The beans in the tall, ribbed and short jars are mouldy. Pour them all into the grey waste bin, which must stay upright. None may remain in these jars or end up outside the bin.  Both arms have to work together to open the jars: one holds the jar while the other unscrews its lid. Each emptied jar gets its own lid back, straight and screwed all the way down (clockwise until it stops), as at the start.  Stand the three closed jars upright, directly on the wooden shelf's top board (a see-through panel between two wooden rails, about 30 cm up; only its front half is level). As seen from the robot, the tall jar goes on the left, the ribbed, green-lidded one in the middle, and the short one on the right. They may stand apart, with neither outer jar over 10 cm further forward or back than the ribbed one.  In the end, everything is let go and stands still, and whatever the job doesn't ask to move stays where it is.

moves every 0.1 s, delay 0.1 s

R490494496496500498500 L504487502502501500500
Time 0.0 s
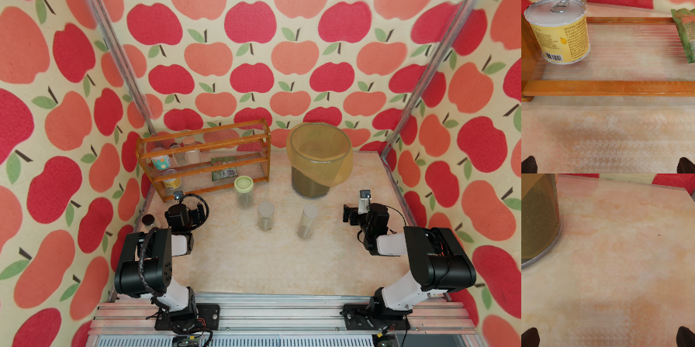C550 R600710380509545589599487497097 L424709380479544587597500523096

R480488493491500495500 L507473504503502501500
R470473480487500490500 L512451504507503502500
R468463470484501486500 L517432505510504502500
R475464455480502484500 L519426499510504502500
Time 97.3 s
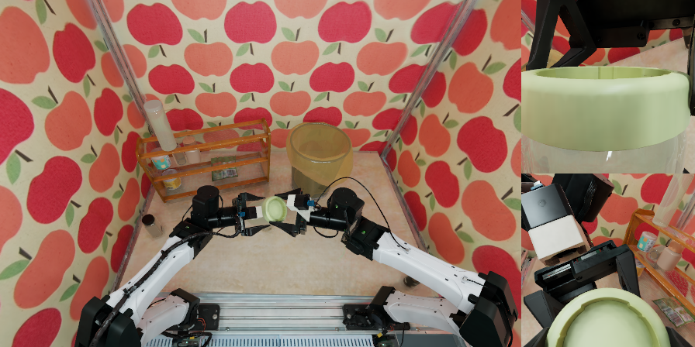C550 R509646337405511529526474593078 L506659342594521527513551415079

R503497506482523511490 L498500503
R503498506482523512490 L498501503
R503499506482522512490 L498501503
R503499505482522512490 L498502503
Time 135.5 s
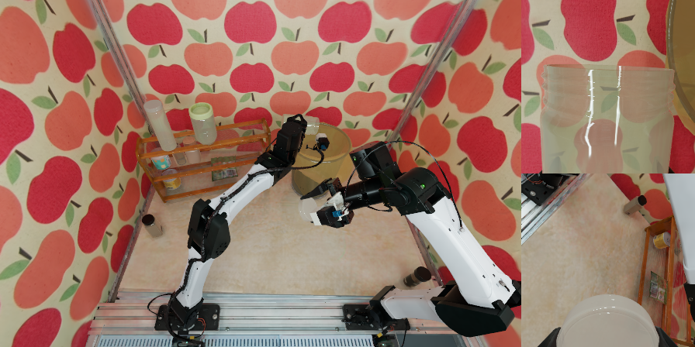C550 R530633328423563510461441570063 L533631416531505595495600496063

L474493465491515476490
L474493461492516479490
L478498461492515483490
L481507461491515487490
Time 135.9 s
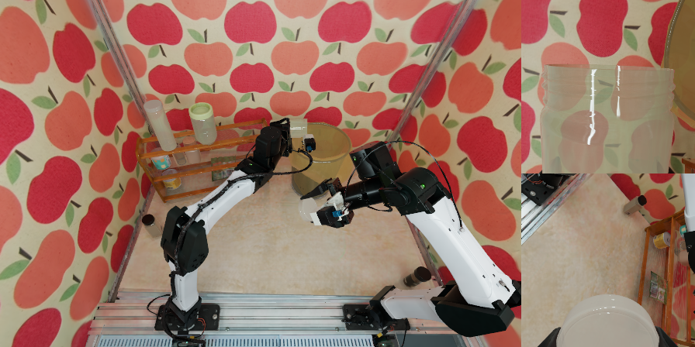C550 R530633328423563510461441570063 L522628405542504591517598488063

L483515461490515490490
L482522460489515493490
L489518470491512494490
L491521470491512494490
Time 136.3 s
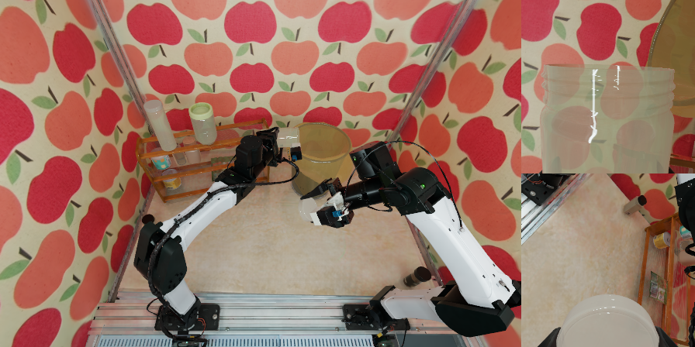C550 R530633328423563510461441570063 L515630396550506586522595480063

L492527467490512493490
L488537462488512493490
L492528470491510494490
L496526472493509491490
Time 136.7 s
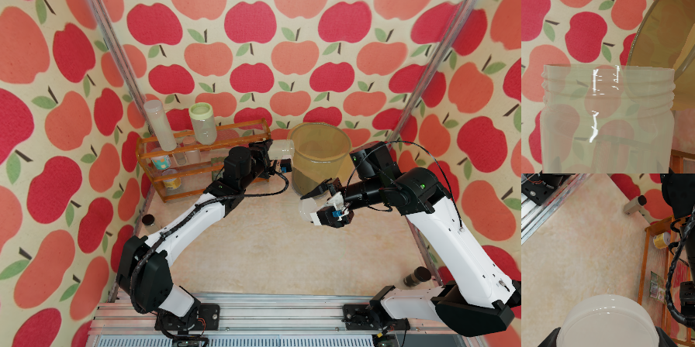C550 R530633328423563510461441570063 L511636387557510582525593472063

L498530471493509489490
L496542467492509487490
L498531474493508490490
R501499508501500501490 L499525474495507487490
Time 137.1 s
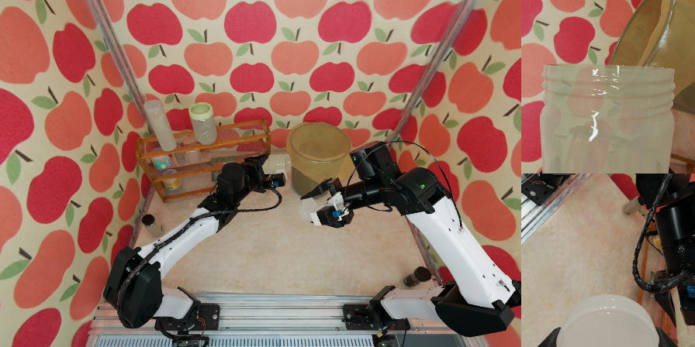C550 R530633328423563510461441570063 L509646379562510578530589465063

R501499516 L501523471496507484490
R501498523502500501490 L500532464494507482490
R496504521503501502490 L501529459492508483490
R493509515504501503490 L503519455492508483490
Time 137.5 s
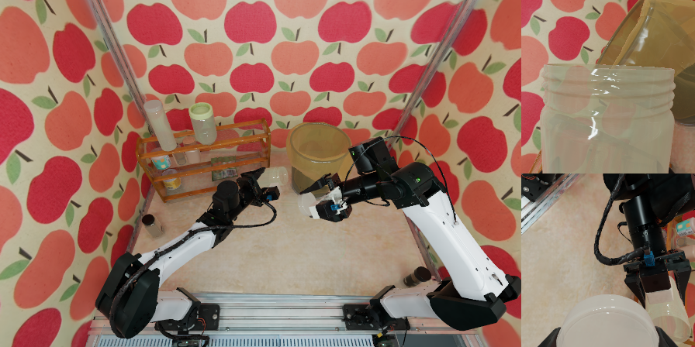C550 R530633333423563511462440570063 L507655372564505576540583461063

R491511510505501504490 L503511456493508485490
R491507509505501504490 L502509464494506487490
R491503507506502505490 L501512471492505491490
R491502505506502505490 L500515475491504495490
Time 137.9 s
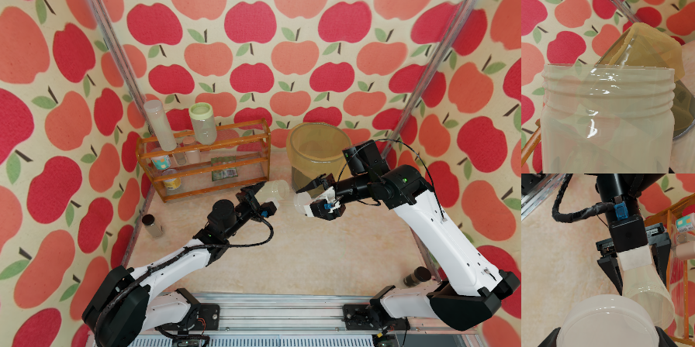C550 R528638337422561513463438569063 L508656359570498571549575455063

R492504504505502504490 L499515477491504497490
R493502505505503503490 L499517480491503499490
R494502505504503503490 L500524484490503501490
R496502504504503502490 L500528486489503502490
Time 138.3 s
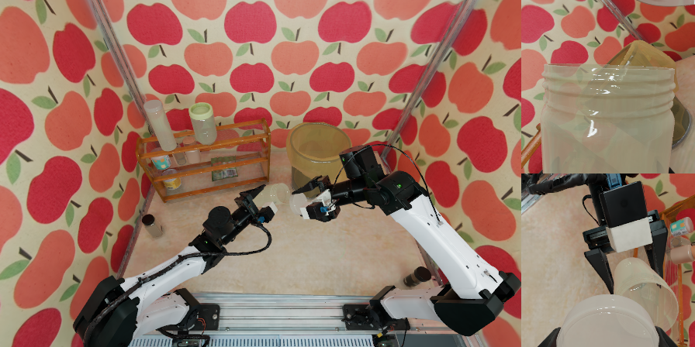C550 R525640337420558514465436568063 L508653354571494570552572454063

R497502504504503502490 L500529486489503503490
R497502504504503502490 L500528485489503503490
R497503504504503502490 L500527485490503502490
R498501503503503501490 L500527489490502503490
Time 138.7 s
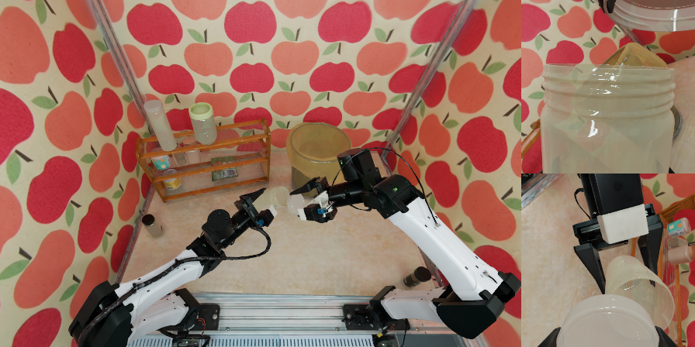C550 R524641337419557515467434567063 L508653351572495569552570451063

R499499503503503501490 L500528492491501503490
R500498503503503501490 L500527494492501504490
R501499502503503500490 L500525495493501503490
R501499501502503500490 L499525495493502503490
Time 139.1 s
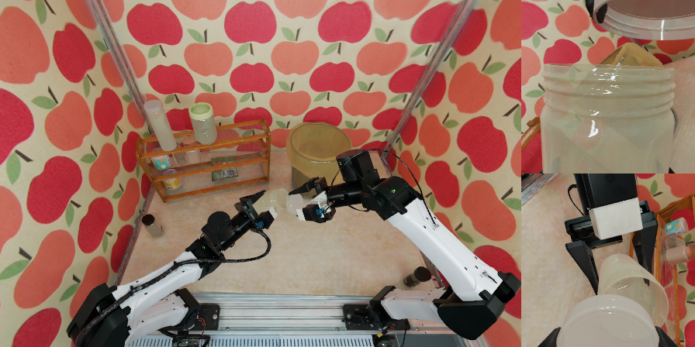C550 R523642338419556516467433567063 L508654350572496569552569449063

R501500501 L500525495493502503490
L500524495493502503490
R501500501 L500523494493502503490
R502500501 L500523495493502503490
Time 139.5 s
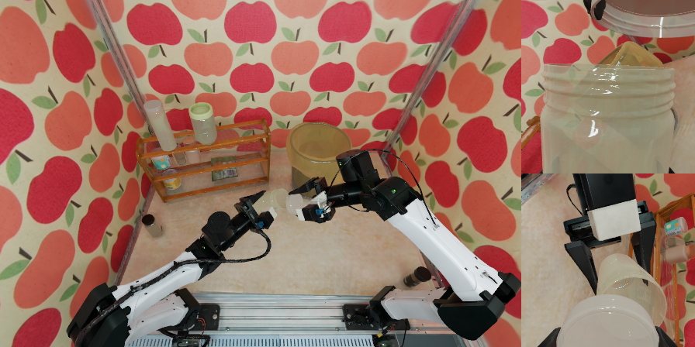C550 R523642338419556517468433567063 L508654350572496569552569449063

L500523495493502503490
L500523495493502503490
L500523495493502503490
L500523495493502503490
L500520495494502503490
L500513496496502502490
L501506497
